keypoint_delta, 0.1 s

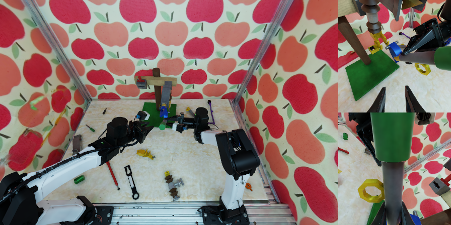R -17 594 442, -99 0 10, 6 -78 62, 20. L -102 577 402, 62 37 69, 71 10 -69, 29. Camera 798, 0 76 65, 100 0 0

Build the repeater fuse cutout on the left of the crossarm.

R502500512502486514499517490 L500500500497500503503500497
